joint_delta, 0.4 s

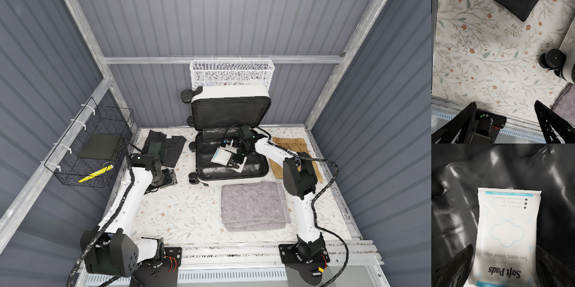R joints 25 129 104 -42 -21 -40, 447 -29 56, 17 49 -86, 94 -35 -1, 93. L joints -7 75 68 -73 -5 -25, 242 292 166, 19 7 -98, 33 -94 0, 92. Camera -120 72 882, 64 -2 -77, -3 -100 1

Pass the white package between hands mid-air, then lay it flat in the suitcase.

R502500522479503503501 L500500500500500500501
